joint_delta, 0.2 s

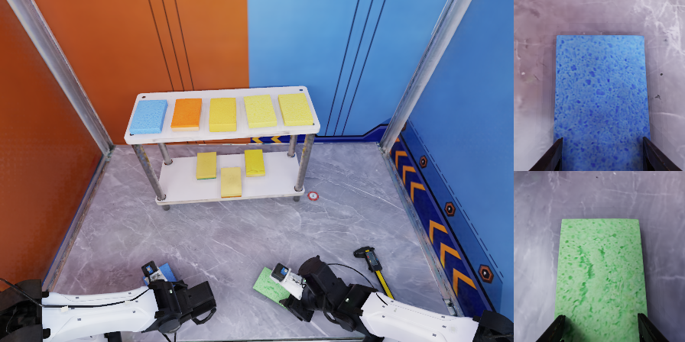R joints 46 62 12 -3 -8 -11, 154 -115 19, 32 52 -79, 86 -51 1, 57. L joints -63 78 27 -43 -32 -98, 148 211 18, 45 30 -84, 56 -83 0, 63. Camera -75 -26 810, 65 -1 -76, -2 -100 0

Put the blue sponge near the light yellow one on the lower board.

R501481515467501502460 L491497511481499490459
